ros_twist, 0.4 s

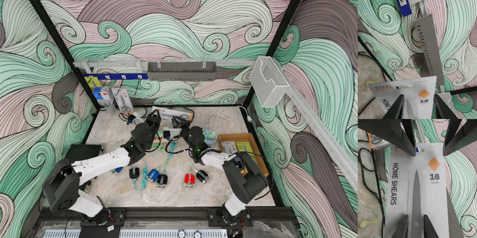R 412 -36 260, 82 57 7, 10 -26 96, 19. L 406 55 304, 99 -14 -3, -2 -32 95, 39. Camera -108 -69 883, 64 1 -77, 0 -100 -1

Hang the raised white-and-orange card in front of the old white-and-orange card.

right_twist: {linear: {x: 0.008, y: 0.025, z: 0.001}, angular: {x: -0.02, y: -0.08, z: 0.01}}
right_gripper: {position: 0.014}
left_twist: {linear: {x: 0.003, y: -0.001, z: -0.003}, angular: {x: 0.00, y: 0.00, z: 0.00}}
left_gripper: {position: 0.040}
